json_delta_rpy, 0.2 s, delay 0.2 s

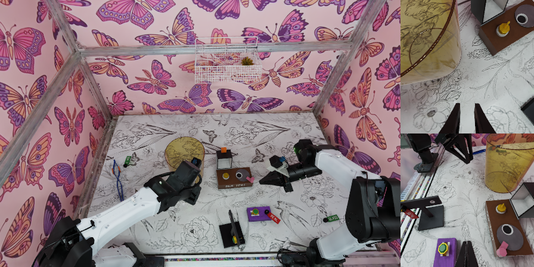R 247 -155 161, -5 88 -47, 100 2 -7, 0. L 243 106 129, 47 -26 -84, -47 -88 0, 17. Camera -117 66 887, 64 0 -77, -2 -100 -2

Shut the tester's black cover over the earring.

{"right": {"position": {"x": 24.1, "y": 3.5, "z": -0.3}, "rotation": {"roll": -1.5, "pitch": -0.7, "yaw": -0.5}}, "left": {"position": {"x": 0.7, "y": 4.3, "z": -0.4}, "rotation": {"roll": 0.0, "pitch": 0.1, "yaw": -0.3}, "grip": 0.20}}
